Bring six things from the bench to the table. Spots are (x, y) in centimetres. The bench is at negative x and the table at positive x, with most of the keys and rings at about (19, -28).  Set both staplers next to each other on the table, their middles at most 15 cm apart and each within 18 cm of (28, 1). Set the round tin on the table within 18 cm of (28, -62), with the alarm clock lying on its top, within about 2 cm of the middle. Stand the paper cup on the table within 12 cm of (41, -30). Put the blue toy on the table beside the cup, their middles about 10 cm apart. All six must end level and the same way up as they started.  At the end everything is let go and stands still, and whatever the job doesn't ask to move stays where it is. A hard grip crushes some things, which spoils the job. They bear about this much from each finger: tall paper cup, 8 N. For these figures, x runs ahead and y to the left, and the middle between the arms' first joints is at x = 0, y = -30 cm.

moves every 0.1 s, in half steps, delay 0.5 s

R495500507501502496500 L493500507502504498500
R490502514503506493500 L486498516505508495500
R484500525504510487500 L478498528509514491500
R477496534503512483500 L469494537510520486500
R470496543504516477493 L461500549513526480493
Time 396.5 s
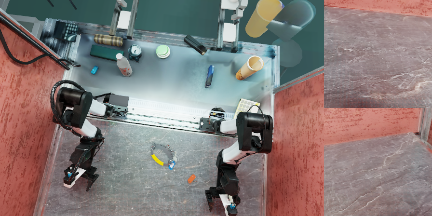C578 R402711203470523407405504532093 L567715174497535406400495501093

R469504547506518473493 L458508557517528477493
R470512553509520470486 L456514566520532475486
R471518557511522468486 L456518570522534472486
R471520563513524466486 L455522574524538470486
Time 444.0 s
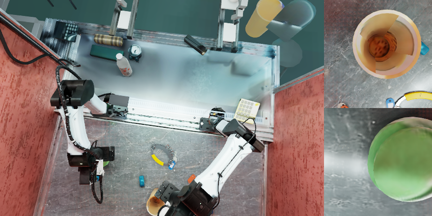C578 R428722241501600501400501493093 L509684197472592473421495562086

R526480551501468506500 L585512541521446505493
R526484553501468504500 L583514542519446505500
R524484551501468504500 L583516540519446505500
R524484551501468504500 L583518542519446503500
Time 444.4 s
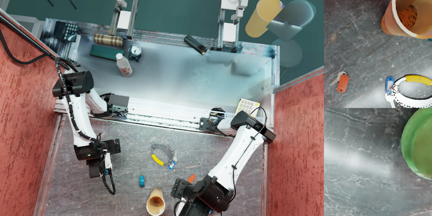C578 R435720249500600502403500477093 L522685203476594476410488542064

R526486549500468502500 L581518540519446503500
R524486549500468502500 L582520542516446501500
R524488549500470500500 L582520542516446501500
R524486551502470500500 L582522544516446499500
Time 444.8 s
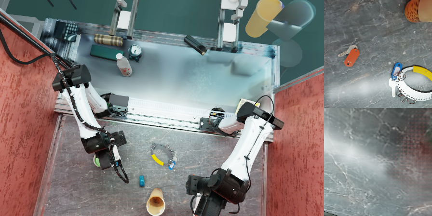C578 R442719257499600502409500459093 L537686210480596478402482513058

R524488551502472498500 L582522544516446498500
R524488551502472498500 L580524546516446498500
R524488551503472495500 L582524548515446496500
R526486551503472495500 L584526547515446494500
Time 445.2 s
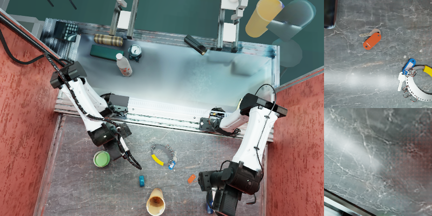C578 R447719263499600503417500444093 L548688215483596479402480490058

R526486551505472495500 L585526549515446492500
R524488551505472495500 L585526549517448489500
R524488551505472495500 L583524552517448489500
R522486551505472493500 L583524554516448487500
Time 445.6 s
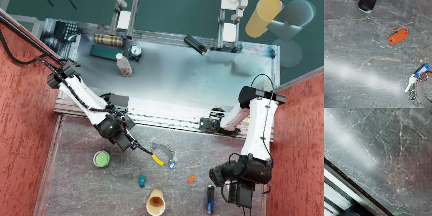C578 R452719271499600503429502429093 L560690221487597480409480463058

R523486553505472493500 L582524556516450487500
R522486551505474495500 L580524558516450485500
R523486553507474495500 L578522561518450485500
R522486551507474495500 L577522563518452485500
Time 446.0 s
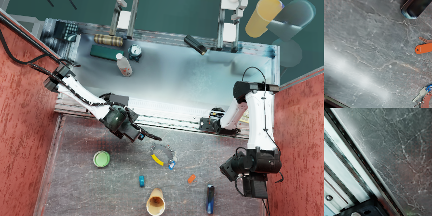C578 R457718278500600506443505418093 L573693226494598481422484439058

R524484551507474495500 L575520565518452485500
R526484551507476495500 L570520570520454487500
R530482552507476495500 L566518573520456487500
R534478551507476493500 L562516575522458488500
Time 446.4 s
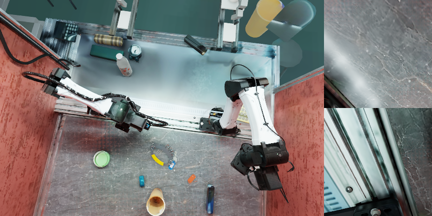C578 R461718286500600509458508409093 L585695233504599484441490420058

R536476551507476491500 L557516578522458488500
R537476553507478491500 L550514583525460490500
R535478553509478491500 L544516588525460492500
R535478555509478493500 L535514592525460492500
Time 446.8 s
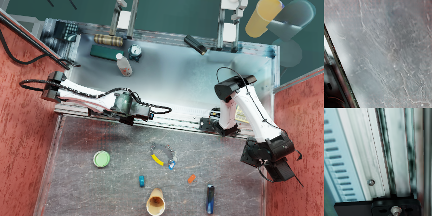C578 R463719295496599513473511404093 L597697242513599491466496406058

R533478556509480493500 L527514595525458494500
R533478558507478493500 L519512596526458496500
R533478558507480493500 L513512597526458498500
R534478559507480493500 L505512598528458498500
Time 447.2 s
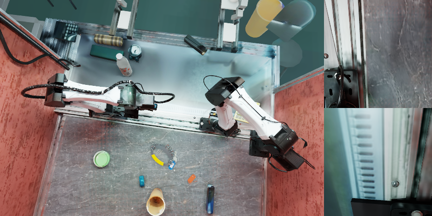C578 R466718303494599515488514402093 L606699252519598501490503401058

R534478559507480495500 L499512599528458498500
R532478560507480495500 L495512600528456498500
R530478560507480495500 L495512600528456498500
R528476560507480493500 L491510599528458498500
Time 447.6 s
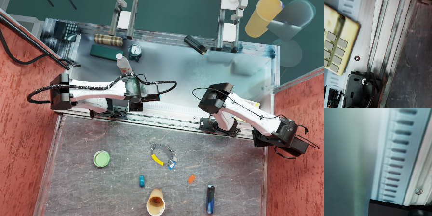C578 R468718312490598517501517401093 L610701265520597514517510402058

R528476562507480495500 L489508597530458497500
R528478562505482495500 L485508596530458497500
R526478563505482495500 L483508596530458497500
R524478563505482495500 L481506596532458497500
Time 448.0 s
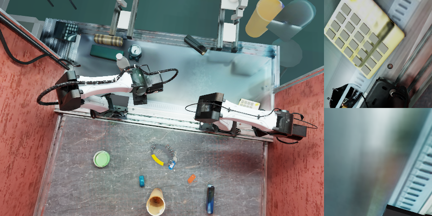C578 R471718320487598517512518403093 L609703279516595527542518411058

R522478563505482495500 L481504596532458499500
R520478566505482495500 L479502596532458499500
R518478566503480495500 L477502599532458499500
R517476566503480495500 L473504599533458501500
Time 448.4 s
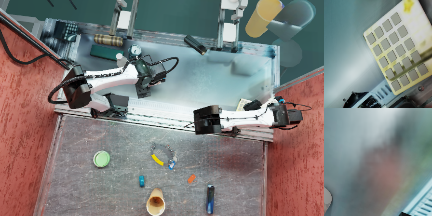C578 R474718329484597516523519405093 L607705293509591540564525427058

R514476565503482495500 L473504599533458501500
R508478562501482496500 L471502600533456501500
R503478560501480496500 L471500600535456501500
R499478561499480494500 L469500600534456499500
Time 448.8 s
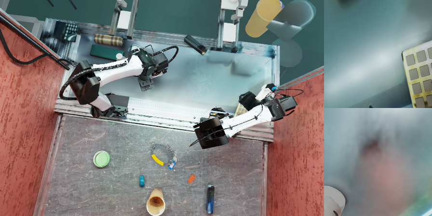C578 R476718340482597514535520408093 L603706308499585553582531451058

R497476559499478494500 L467500600534454497500
R491476556497478492500 L465498601536454494500
R488476554496476490500 L467498600536454494500
R484476551494476491500 L465500599537454492500
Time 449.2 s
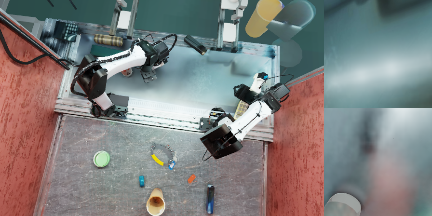C578 R477717349482597513544520412093 L598708319488580559590534473058

R482476551494474489500 L465500599539452490500
R482476551496474486500 L463502597541450490500
R478476550496472486500 L463502597541450488500
R477476548496472485500 L462504595543450487500
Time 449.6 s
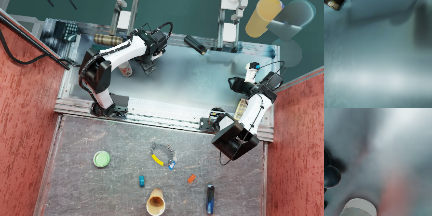C578 R476717359482598511555519418093 L593710333475573563594535498058

R477476548496472485500 L463500597546450487500
R489478530496480486500 L476486577541462490500
R492478526496482486500 L479482572541464491500
R493478521496482486500 L478480568541466491500
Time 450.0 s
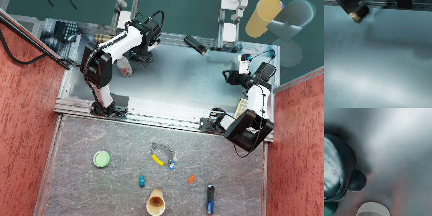C578 R471716369485599506566515426093 L588714345463567564593530522058

R492478526498482486500 L474490565538466494500
R493478521498484490500 L475490548530472495500
R496478515498488490500 L480488542528476498500
R500478512498490490500 L482486539526478498500
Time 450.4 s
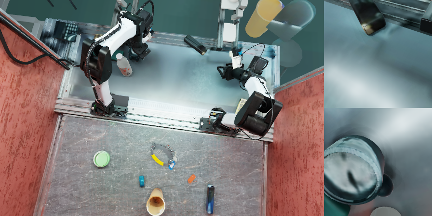C578 R467716375489599503575511434093 L584718355455561565588522541058

R498478512499490492500 L482492537522478499500
R498478512501490492500 L479494532520480499500
R500480512501490492500 L480492527518480501500
R500480510501492492500 L482492525518482501500
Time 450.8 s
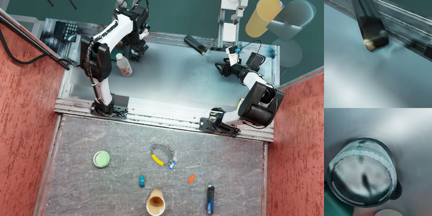C578 R465715379492600501579507439093 L582720362450556565584514552058

R500478512501492492500 L482494527518482501500
R502478512501492492500 L482494525516482501500
R504478510501494492500 L483490519514484502500
R505478505501494494500 L486488514512486502500
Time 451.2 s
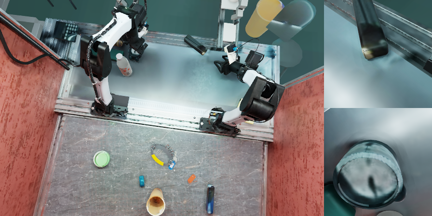C578 R464715380493600501581506442093 L581721365447554565581510558058

R505480503501494494500 L485488510511488502500
R505480505501496494500 L485488510511490504500
R505480505501496494500 L485490508509490505500
R505482503 L487490508509490505500
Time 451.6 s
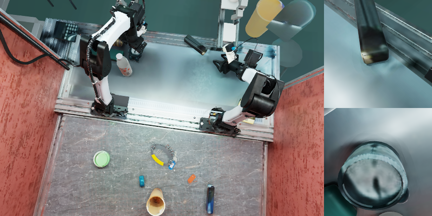C578 R463715381495600500582505443093 L580722368445552565579507561058

R502488500 L489492506507492503500
R500494498 L493494505504494501500
R500496500 L496496503
R500496502
